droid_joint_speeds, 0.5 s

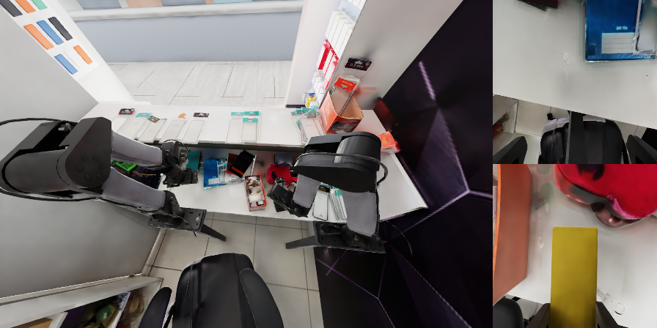R joints 63 123 24 26 19 42, 153 -114 114, 40 8 -91, 31 -95 5, 38. L joints 12 83 19 -18 1 -2, 175 353 195, 13 3 -99, 25 -97 0, 88. Camera -82 5 803, 53 10 -84, 11 -99 -5

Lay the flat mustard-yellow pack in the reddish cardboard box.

[0.29, 0.38, 1.03, -0.70, 0.16, 0.38, 1.00, 0.00, 0.00, 0.00, 0.00, 0.00, 0.00, 0.05]
